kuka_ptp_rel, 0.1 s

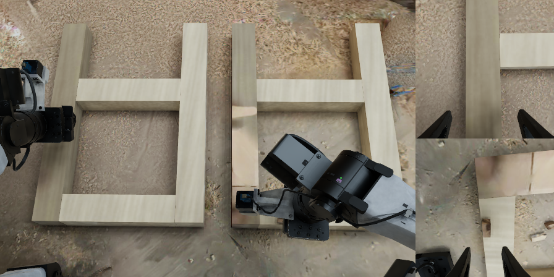R joints 49 75 54 -64 -4 -35, 136 -130 106, 0 12 -99, 100 -9 -1, 39. L joints 7 81 48 -28 4 6, 335 337 92, 49 0 -87, -2 -100 -1, 78. Camera -1 -1 859, 36 3 -93, 0 -100 -3

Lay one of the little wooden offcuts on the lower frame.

R: PTP_REL {A1 -0.03, A2 -0.07, A3 -0.05, A4 0.10, A5 -0.03, A6 0.03}
R: GRIP(40.2)
L: GRIP(78.3)
